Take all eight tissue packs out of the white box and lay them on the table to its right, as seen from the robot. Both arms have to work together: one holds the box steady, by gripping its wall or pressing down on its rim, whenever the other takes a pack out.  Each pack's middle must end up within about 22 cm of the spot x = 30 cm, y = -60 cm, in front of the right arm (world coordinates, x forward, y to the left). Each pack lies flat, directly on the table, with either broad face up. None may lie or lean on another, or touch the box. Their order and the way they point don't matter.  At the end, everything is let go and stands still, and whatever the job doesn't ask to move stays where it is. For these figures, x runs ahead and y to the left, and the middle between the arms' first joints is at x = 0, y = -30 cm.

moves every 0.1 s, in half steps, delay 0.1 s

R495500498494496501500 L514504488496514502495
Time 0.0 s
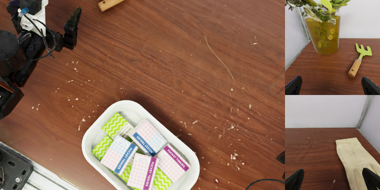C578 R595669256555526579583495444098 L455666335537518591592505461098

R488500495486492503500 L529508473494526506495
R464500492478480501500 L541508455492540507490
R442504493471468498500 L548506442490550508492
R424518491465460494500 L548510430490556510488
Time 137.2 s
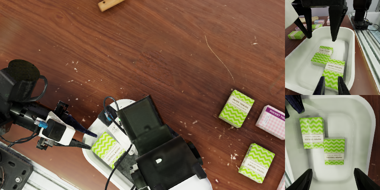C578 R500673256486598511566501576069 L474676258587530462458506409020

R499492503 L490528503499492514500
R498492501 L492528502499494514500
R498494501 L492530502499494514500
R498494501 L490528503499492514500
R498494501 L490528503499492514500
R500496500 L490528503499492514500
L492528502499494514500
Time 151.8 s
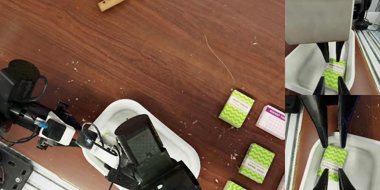C578 R483678255451584521541502591016 L474676258587530461458506409020

R484480520512502509500 L492528502499494514500
R486482517511502508500 L490528503499492514500
R488484516508500507500 L490528503499492514500
R490486510506500503500 L490528503499492514500
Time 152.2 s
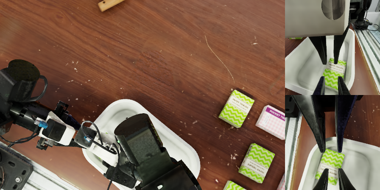C578 R482677257449582524542500591016 L474676258587530461458506409020

R494490506 L492530502499492514500
R496492502 L492528502499494514500
R499494503 L490528503499492514500
R499494503 L490528503499492514500
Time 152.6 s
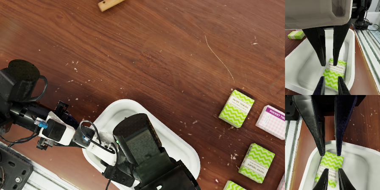C578 R481676257448581525542499591016 L474676258587530461458506409020

R499494503 L490528503499492514500
R499494503 L492528502499494514500
R499494503 L492528502499494514500
R502494504 L490528503499492514500
R502494504 L490528503499492514500
R502494504 L490528503499492514500
R501496502 L492528502499494514500
L492528502499494514500
L490528503499492514500
L490528503499492514500
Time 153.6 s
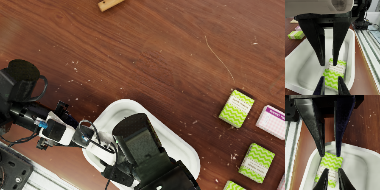C578 R481675258448581526542498591016 L474676258587530461458506409020

L490528503499492514500
R511508492496500497500 L492528502499494514500
R520514482493498495500 L492528502499494514500
R522526481493500495500 L490528503499492514500
R520540482495498496500 L490528503499492514500
R517552486495498496500 L492528502499492514500
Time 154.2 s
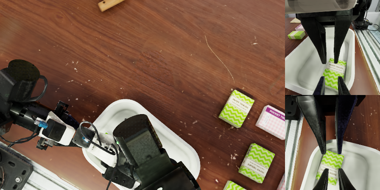C578 R482676256448582525542499591016 L474676258587530461458506409020

R513556491 L492528502499494514500
R508552498 L490528503499492514500
R508556498 L490528503499492514500
R510564492494500497500 L490528503499492514500
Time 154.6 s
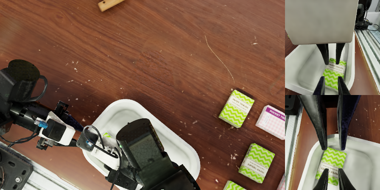C578 R483679255449582525542499591016 L474676258587530461458506409020

R512564489493500495500 L492528502499494514500
R511552492494500497500 L492528502499494514500
R511542492494500497500 L490528503499492514500
R510534492 L490528503499492514500
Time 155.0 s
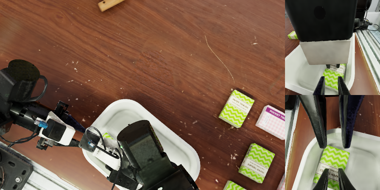C578 R483684255449583524542499591016 L474676258587530461458506409020

R510534492494500497500 L490528503499492514500
R521534493494498497500 L492528502499494514500
R532534492494496497500 L492528502499494514500
R545530494494496497500 L490528503499492514500
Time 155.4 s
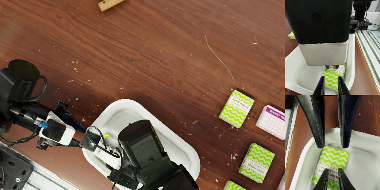C578 R484685256450583524542499591016 L474676258587530461458506409020

R546522493495494498500 L490528503499492514500
R545518491496494500500 L490528503499492514500
R546516488496492500500 L492528502499494514500
R544512489496494500500 L492528502499494514500
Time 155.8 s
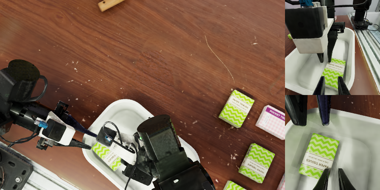C578 R492687258451583525543499590016 L474676258587530461458506409020

R543508490496496500500 L490528503499492514500
R527506487496496500500 L490528503499492514500
R511502483495494503500 L490528503499492514500
R504492477494496501500 L492528502499494514500
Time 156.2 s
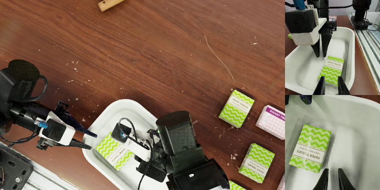C578 R498688259452584525544499590016 L474676258587530461458506409020

R504480475491498500500 L492528502499494514500
R506470478489506497500 L490528503499492514500
R507466484488516495500 L490528503499492514500
R504458491487530489514 L490528503499492514500
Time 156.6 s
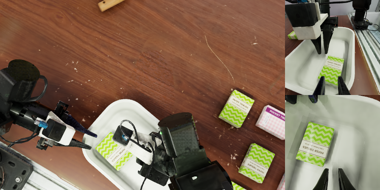C578 R499685257453585523545501589016 L474676258587530461458506409020

R501454490484540484514 L492528502499494514500
R492448490486544483537 L492528502499494514500
R489448492486546483529 L490528503499492514500
R485454494490536485531 L490528503499492514500
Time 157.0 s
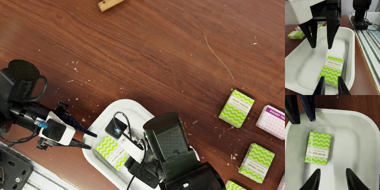C578 R497677257461588526558501582049 L474676258587530461458506409020

R483462498492528490517 L490528503499492514500
R494480497493518492509 L492528502499494514500
R503494494494512494500 L492528502499494514500
R508504493494508494500 L490528503499492514500
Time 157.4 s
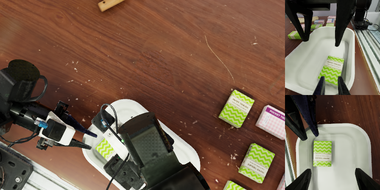C578 R493671258468590529567500574073 L474676258587530461458506409020

R506506494495504496500 L490528503499492514500
R503504496 L490528503499492514500
L492528502499494514500
L492528502499494514500
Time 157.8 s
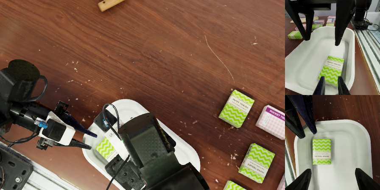C578 R494671257470591528569500573073 L474676258587530461458506409020

L490528503499492514500
L490528503499492514500
L492528502499492514500
L492528502499494514500
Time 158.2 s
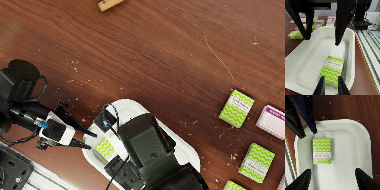C578 R494671257470591528569500573073 L474676258587530461458506409020

L490528503499492514500
L490528503499492514500
R499506498495510498460 L490528503499492514500
R500508496491522496460 L492528502499494514500
R496512493486534492460 L492528502499494514500
R495516491483542489480 L490528503499492514500
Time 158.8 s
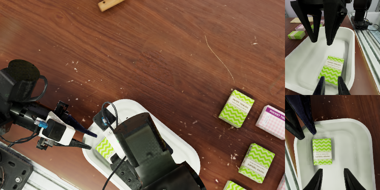C578 R493672257473592527572501569030 L474676258587530461458506409020

R492520490482546487489 L490528503499492514500
R492522490482548487500 L490528503499492514500
R494522489482546487500 L492528502499494514500
R494520494482546487500 L492528502499494514500
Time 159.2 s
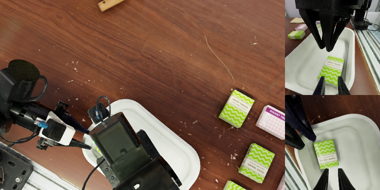C578 R490674256481595524583502556015 L474676258587530461458506409020

R497520495487536489500 L490528503499492514500
R498522496491526491500 L490528503499492514500
R501528497495514496500 L490528503499492514500
R499532503499508498500 L492528502499494514500
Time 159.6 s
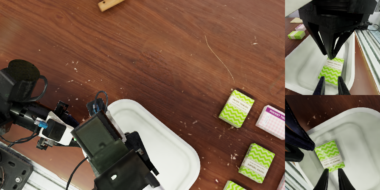C578 R487677256489597520591502541015 L474676258587530461458506409020

R500536504 L492528502499494514500
R503544501 L492528502499492514500
R507546496 L490528503499492514500
R511544494 L490528503499492514500
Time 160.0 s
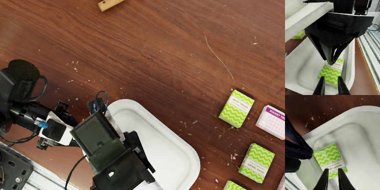C578 R486681256489597520592502538015 L474676258587530461458506409020

R507538496 L490528503499492514500
R508536498 L492528502499494514500
R509538495498500496500 L492528502499494514500
R511540492497500495500 L490528503499492514500
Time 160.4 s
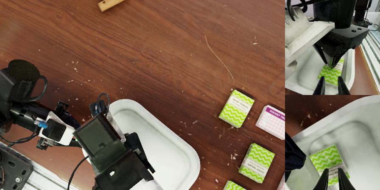C578 R486685256489597520592503538015 L474676258587530461458506409020

R511532492497500495500 L490528503499492514500
R511524492 L490528503499492514500
R511518492 L492528502499494514500
R511516492 L492528502499494514500
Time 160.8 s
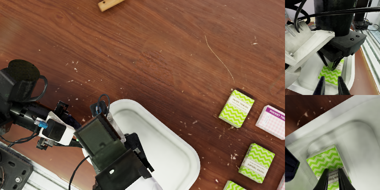C578 R486687256489597520592502538015 L474676258587530461458506409020

R521518493 L490528503499492514500
R530514497497498495500 L490528503499492514500
R541510500 L492528502499492514500
R548508501497498495500 L492528502499494514500
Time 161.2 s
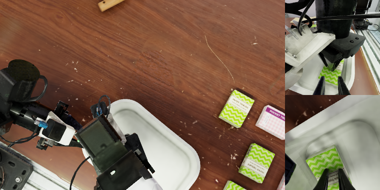C578 R486688256489597521592502539015 L474676258587530461458506409020

R558508502497498495500 L490528503499492514500
R562508500495500496500 L490528503499492514500
R561508499494500494500 L492528502499492514500
R559508495494500494500 L492528502499494514500
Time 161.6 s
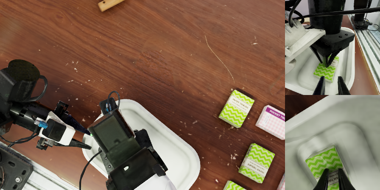C578 R491688259488597522592503539015 L474676258587530461458506409020

R547508490493500492500 L490528503499492514500
R536508487493500492500 L490528503499492514500
R529496482492500493500 L490528503499492514500
R529484477491500491500 L492528502499494514500
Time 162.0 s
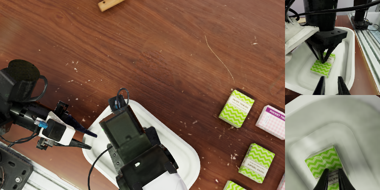C578 R494688260488597522592503538015 L474676258587530461458506409020

R525472479494492494500 L492528502499494514500
R521462484498484496500 L490528503499492514500
R511450492507470505500 L490528503499492514500
R502440499515462510500 L490528503499492514500
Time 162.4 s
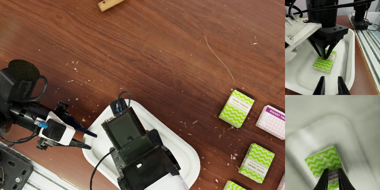C578 R496687258490598520591501542015 L474676258587530461458506409020

R493434499519456514523 L492528502499494514500
R485436497521452518523 L492528502499494514500
R481440494521452518535 L492528502499492514500
R480442493521454518523 L490528503499492514500
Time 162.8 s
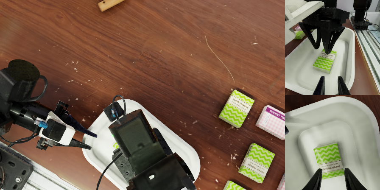C578 R496680257482595524582501558042 L474676258587530461458506409020

R484448495520462516524 L490528503499492514500
R486454496517470514512 L490528503499492514500
R491466500511482512506 L492528502499494514500
R494474501508488510500 L492528502499494514500
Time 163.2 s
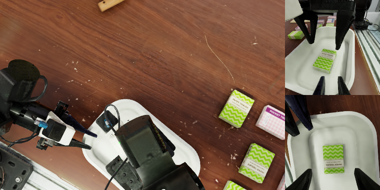C578 R494675256473592527571500570070 L474676258587530461458506409020

R496480502505492509500 L490528503499492514500
R498480501504494507500 L490528503499492514500
R498480501506496506500 L490528503499492514500
R498480501506496506500 L492528502499494514500
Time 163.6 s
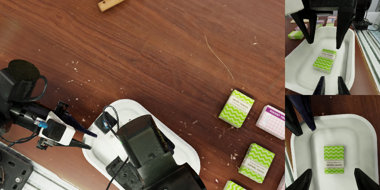C578 R494674256471592527569500572070 L474676258587530461458506409020

R498482501504498507500 L492528502499494514500
R496488502503498505500 L492528502499492514500
R498496501 L490528503499492514500
L490528503499492514500
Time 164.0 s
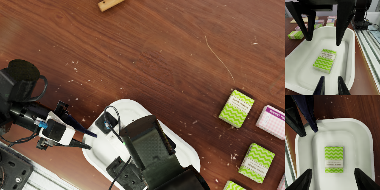C578 R494672256468591528568501573070 L474676258587530461458506409020

L490528503499492514500
L492528502499494514500
L492528502499494514500
R502516504503500501500 L490528503499492514500
R505530509 L490528503499492514500
R507548508503502501500 L490528503499492514500
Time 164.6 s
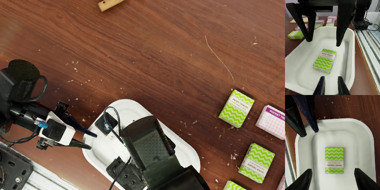C578 R494673256468590528568501574070 L474676258587530461458506409020

R503556510 L492528502499494514500
R499562507 L492528502499494514500
R499560507 L490528503499492514500
R498544508 L490528503499492514500
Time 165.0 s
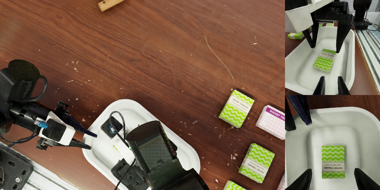C578 R495680256468590529568500573070 L474676258587530461458506409020

R496536509499500498500 L490528503499492514500
R498532508 L492528502499494514500
R497532504 L492528502499494514500
R500532500 L490528503499492514500
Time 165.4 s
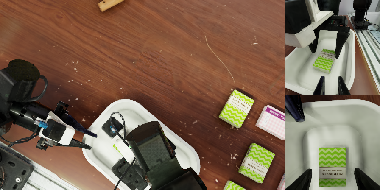C578 R495684257468590530568500573070 L474676258587530461458506409020

R502534499 L490528503499492514500
R502536499 L492528502499492514500
R502530499 L492528502499494514500
R503528496 L490528503499492514500
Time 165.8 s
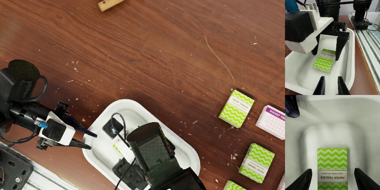C578 R495687256468590530568500573070 L474676258587530461458506409020

R503526496495500496500 L490528503499492514500
R504526495495500496500 L490528503499492514500
R503522496495500496500 L492528502499494514500
R503520496495500496500 L492528502499494514500
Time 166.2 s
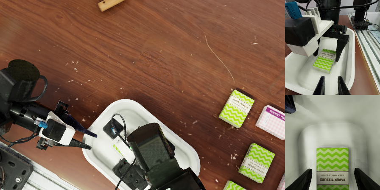C578 R495688256468590530568500573070 L474676258587530461458506409020

R503518496495500496500 L490528503499492514500
R503518496495500496500 L490528503499492514500
R503520496495500496500 L492528502499492514500
R503516496496502497494 L492528502499494514500
R503508501499502498494 L490528503499492514500
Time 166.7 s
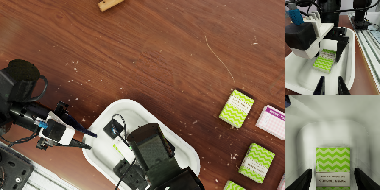C578 R495690256469591528568501573070 L474676258587530462458506409020

R501502502499502498488 L490528503499492514500
R501500502499502498488 L490528503499492514500
R501502502499502498488 L492530502499492514500
R501498502500502500488 L492528502499494514500
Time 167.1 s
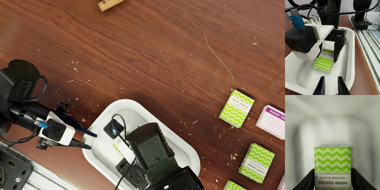C578 R496691256469591528568501573054 L474676258587530462458506409020

R501498502500500500488 L490528503499492514500
R501498502500500500488 L490528503499492514500
R500498500500500500488 L490528503499492514500
R498498501500500500488 L492528502499494514500
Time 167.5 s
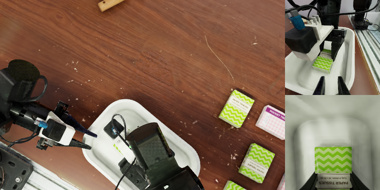C578 R496691256469591528568500573042 L474676258587530462458506409020

R498498501500500500494 L492528502499494514500
R501498502500500500494 L490528503499492514500
R501498502500500500494 L490528503499492514500
R499496503500500500504 L490528503499492514500
